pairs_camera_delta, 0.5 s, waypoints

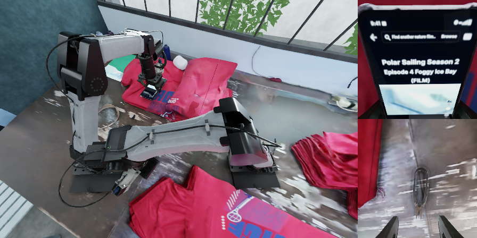R -124 176 475, 0 48 88, -82 -50 27, 49. L -139 -166 663, -1 50 87, 91 37 -20, 76. Camera 563, 1 -49 -87

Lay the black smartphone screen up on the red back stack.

R: position x=-1 y=+6 z=+10 rotation rx=-0.1 ry=+0.3 rz=+0.4 grip=+1 | L: position x=+0 y=+1 z=-1 rotation rx=-0.4 ry=-0.5 rz=+0.2 grip=+16
